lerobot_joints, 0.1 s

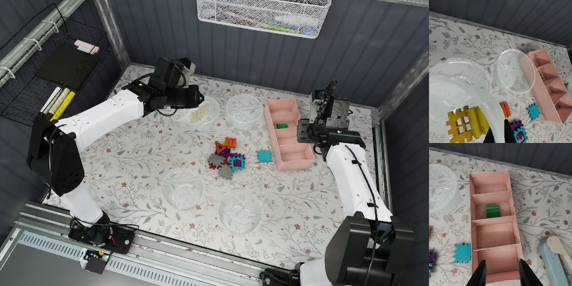R joints 7 89 73 -30 -3 -6, 433 -248 199, 67 13 -73, 22 -97 3, 35. L joints -21 99 82 -24 8 -29, 451 103 218, 64 -41 -65, -11 -89 45, 8. Camera -94 -89 864, 51 14 -85, 25 -97 0
{"right_j1.pos": 7.1, "right_j2.pos": 89.5, "right_j3.pos": 72.9, "right_j4.pos": -30.0, "right_j5.pos": -3.1, "right_j6.pos": -6.0, "right_grip.pos": 38, "left_j1.pos": -20.8, "left_j2.pos": 99.0, "left_j3.pos": 82.2, "left_j4.pos": -24.4, "left_j5.pos": 8.2, "left_j6.pos": -29.0, "left_grip.pos": 9}

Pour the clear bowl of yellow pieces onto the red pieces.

{"right_j1.pos": 7.1, "right_j2.pos": 89.5, "right_j3.pos": 72.9, "right_j4.pos": -30.0, "right_j5.pos": -3.1, "right_j6.pos": -6.0, "right_grip.pos": 38, "left_j1.pos": -24.9, "left_j2.pos": 96.0, "left_j3.pos": 78.5, "left_j4.pos": -16.8, "left_j5.pos": 7.7, "left_j6.pos": -37.4, "left_grip.pos": 5}
